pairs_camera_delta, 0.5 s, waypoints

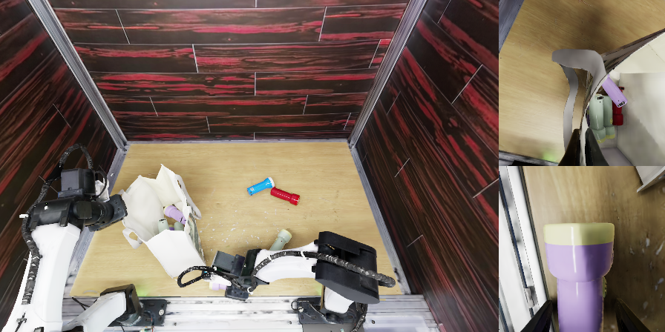R -52 391 799, -27 57 78, 12 -78 61, 60. L -383 140 728, 3 18 98, 90 -44 5, 4. Camera 886, -1 -63 -78

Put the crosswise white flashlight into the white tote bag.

R: position x=+1 y=+1 z=+1 rotation rx=-0.3 ry=+0.2 rz=-0.2 grip=-40 | L: position x=+0 y=+0 z=+0 rotation rx=+0.1 ry=+0.0 rz=+0.0 grip=-4
